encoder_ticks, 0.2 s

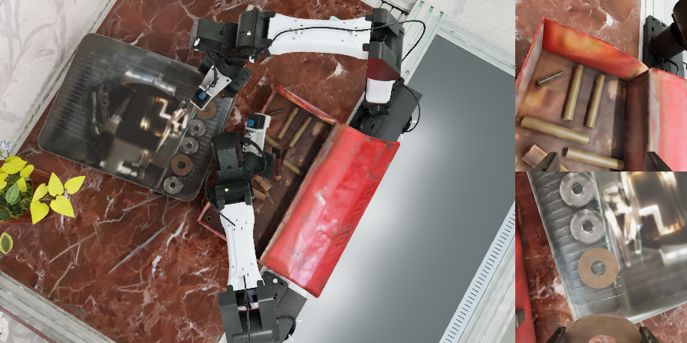R joints 23 101 90 -59 -16 -58, 349 -104 182, 20 39 -90, 98 -12 16, 51. L joints -50 93 60 -22 38 7, 169 -61 137, -19 -74 -64, -89 -14 43, 59. Camera 102 123 1292, 6 -10 -99, -86 -51 0
2314,3192,3074,1373,1865,1383,51,1477,3106,2728,1802,2481,2132,59

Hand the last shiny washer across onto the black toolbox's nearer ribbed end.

2342,3285,3159,1291,2012,1386,39,1411,3187,2803,1781,2350,2214,59
